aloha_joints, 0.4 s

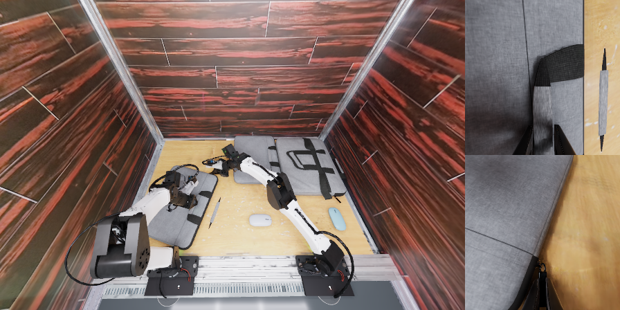R joints 39 163 146 -37 -32 -47, 454 168 17, 6 73 -68, 99 4 14, 9. L joints 2 83 41 -37 21 20, 257 258 44, 20 -35 -91, -36 -90 27, 19. Camera -46 59 801, 63 0 -78, -1 -100 -1
[0.043, 1.447, 0.724, -0.639, 0.369, 0.342, 0.20, 0.676, 2.841, 2.552, -0.647, -0.561, -0.819, 0.09]

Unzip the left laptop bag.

[0.056, 1.434, 0.704, -0.642, 0.309, 0.357, 0.00, 0.684, 2.860, 2.568, -0.579, -0.571, -0.853, 0.00]
